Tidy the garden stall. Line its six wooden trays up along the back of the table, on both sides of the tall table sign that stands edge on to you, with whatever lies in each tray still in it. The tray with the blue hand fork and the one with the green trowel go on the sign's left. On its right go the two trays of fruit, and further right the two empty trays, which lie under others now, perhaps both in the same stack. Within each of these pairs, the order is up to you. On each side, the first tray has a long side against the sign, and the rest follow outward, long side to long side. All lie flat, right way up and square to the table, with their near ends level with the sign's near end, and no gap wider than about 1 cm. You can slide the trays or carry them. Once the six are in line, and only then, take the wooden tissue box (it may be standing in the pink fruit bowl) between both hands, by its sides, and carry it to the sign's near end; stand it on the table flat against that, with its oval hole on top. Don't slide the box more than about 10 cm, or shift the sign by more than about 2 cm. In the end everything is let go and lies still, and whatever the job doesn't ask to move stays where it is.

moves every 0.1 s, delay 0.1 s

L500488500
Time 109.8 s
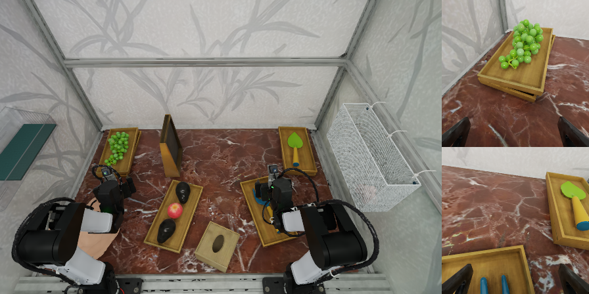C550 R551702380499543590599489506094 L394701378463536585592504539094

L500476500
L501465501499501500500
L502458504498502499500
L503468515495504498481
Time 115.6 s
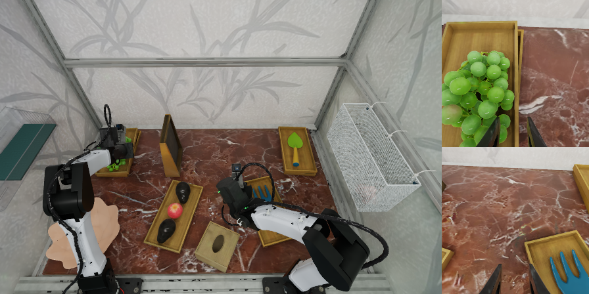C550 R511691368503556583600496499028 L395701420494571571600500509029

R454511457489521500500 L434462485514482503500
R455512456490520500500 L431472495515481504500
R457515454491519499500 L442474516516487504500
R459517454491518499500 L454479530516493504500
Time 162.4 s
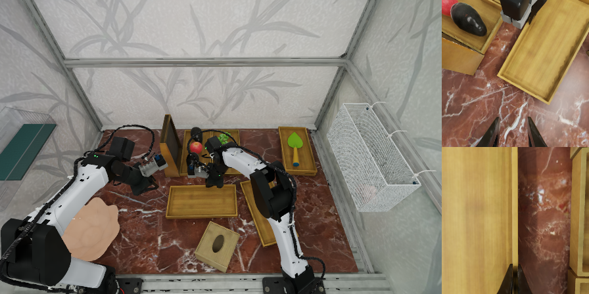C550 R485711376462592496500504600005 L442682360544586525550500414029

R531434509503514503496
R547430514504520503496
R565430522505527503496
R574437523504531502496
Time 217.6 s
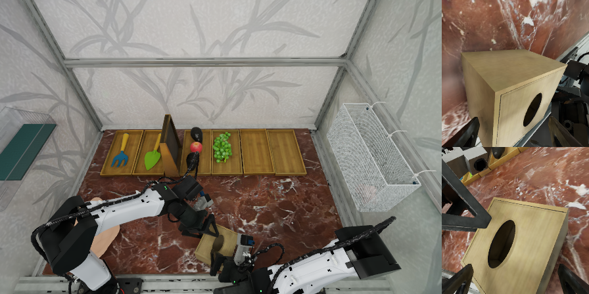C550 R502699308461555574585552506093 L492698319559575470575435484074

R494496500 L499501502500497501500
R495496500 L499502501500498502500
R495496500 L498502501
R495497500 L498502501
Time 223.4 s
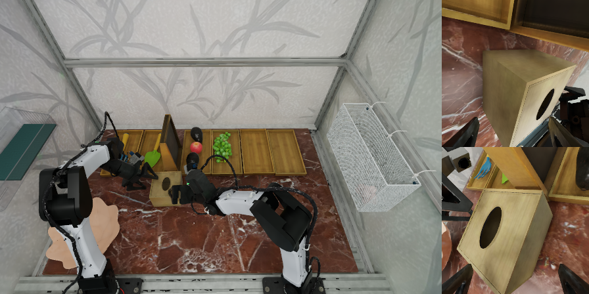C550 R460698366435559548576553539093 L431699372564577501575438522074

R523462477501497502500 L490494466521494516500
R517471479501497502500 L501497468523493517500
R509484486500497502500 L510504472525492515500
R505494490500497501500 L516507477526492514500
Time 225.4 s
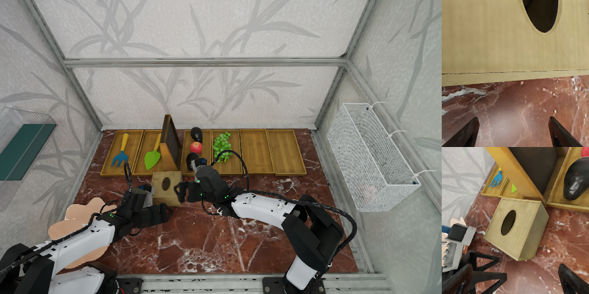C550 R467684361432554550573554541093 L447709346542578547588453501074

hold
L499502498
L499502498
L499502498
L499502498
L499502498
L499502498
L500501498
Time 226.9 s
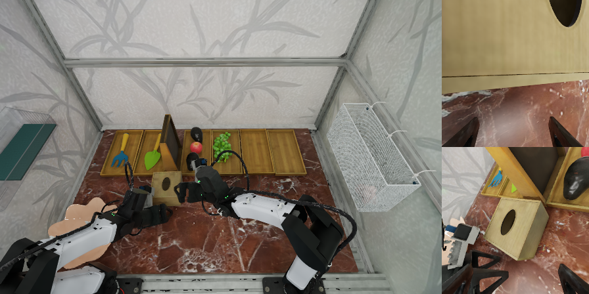C550 R467684361432554550573554542093 L446713346539581544589454504074

L506485536506503498500
L507485533506504498500
L506488528505503498500
L506489527505503498500
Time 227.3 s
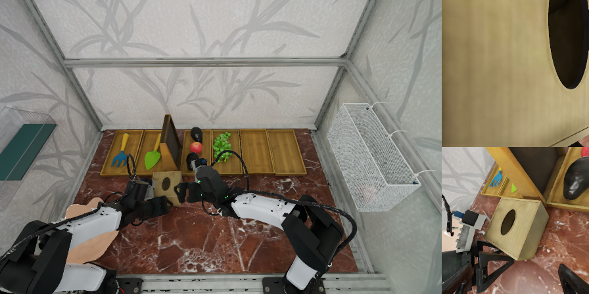C550 R467684361432554550573554542093 L446712354539581545589455505074

L506490526505503498500
L505489527505502498500
L505488523505502498500
L504488518505502499500
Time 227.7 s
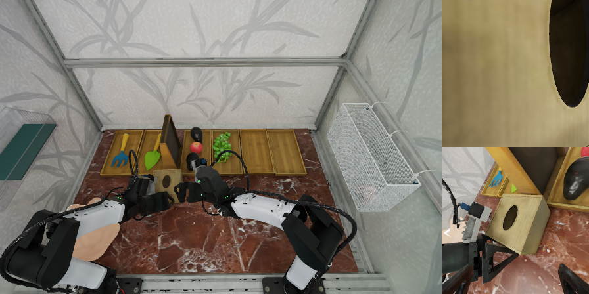C550 R467684361432554550573554542093 L446713359539581544589454505074

L504488513505502499500
L504489512505502499500
L504490511505502499500
L504489511505502499500
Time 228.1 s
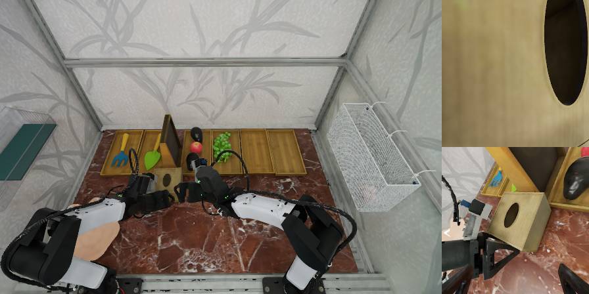C550 R467684361432554550573554542093 L446712360539581544589454504074

L503491510504502499500
L502493508503502499500
L501497504
hold
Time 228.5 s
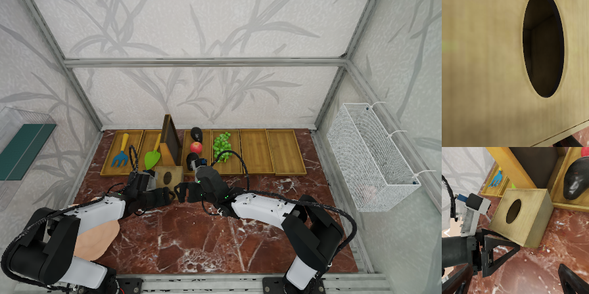C550 R467684361432554550573554542093 L447710362541579546589453501074

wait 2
L498493490
L495487480
L486477466498500500500
L477473452494501501500
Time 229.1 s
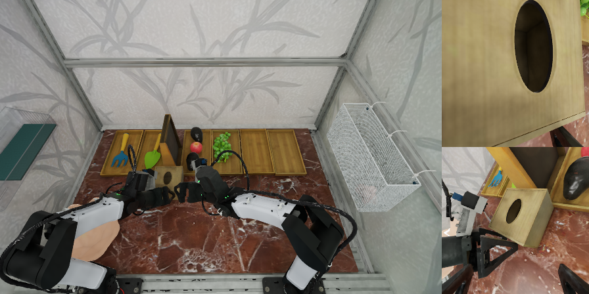C550 R467684361432554550573554542093 L447706362542577549588452499074

L472475454492501502500
L472480459490501503500
L479487471490501502500
L485487481493501501500
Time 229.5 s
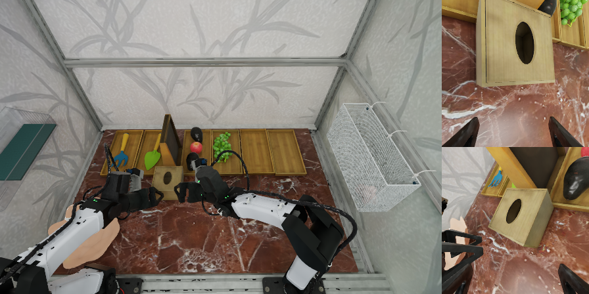C550 R467684361432554550573554542093 L439694354541575551588452499074

L493494485495502501500
L497500485495502501500
L500503486495502500500
L500502488496501500500
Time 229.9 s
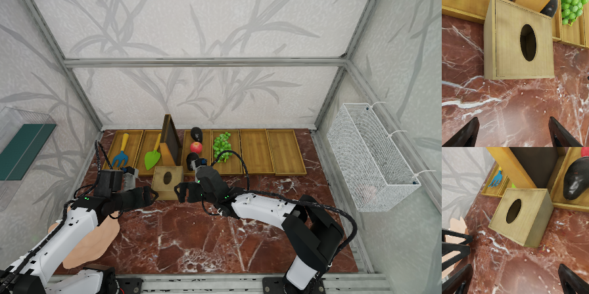C550 R467684361432554550573554542093 L436691353541577550588453500074

L500501490497500500500
L500500491
L500500493
L501502495
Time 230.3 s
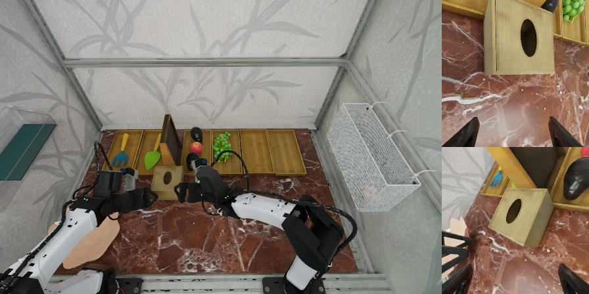C550 R467684361432554550573554542093 L436691351541577548588453500074

L501502497
L501501498
hold
hold
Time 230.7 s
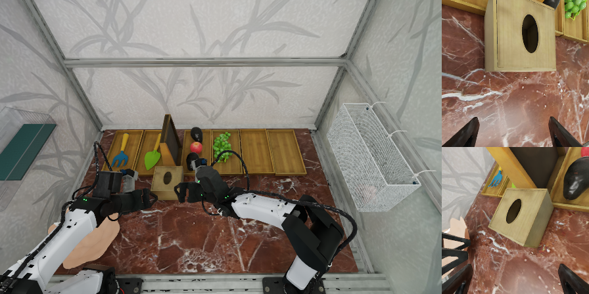C550 R467684361432554550573554542093 L436691350541578547589453501074

hold
hold
hold
hold
hold
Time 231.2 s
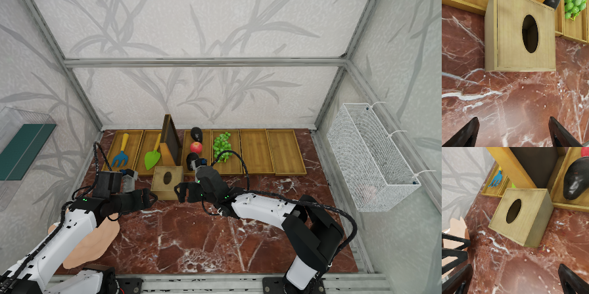C550 R467684361432554550573554542093 L436691350541578547588453501074

hold
hold
hold
hold
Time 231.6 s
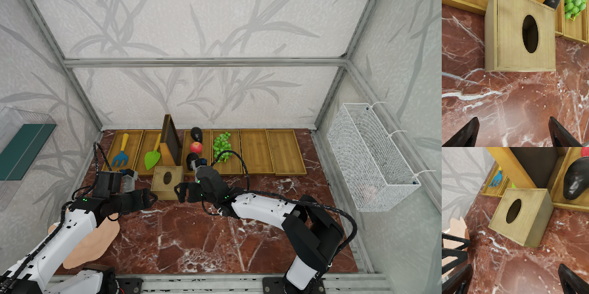C550 R467684361432554550573554542093 L436691350541578547588453501074

hold
hold
hold
hold
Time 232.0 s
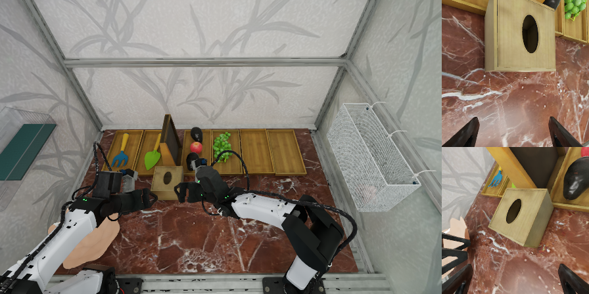C550 R467684361432554550573554542093 L436691350541578547588453501074

done
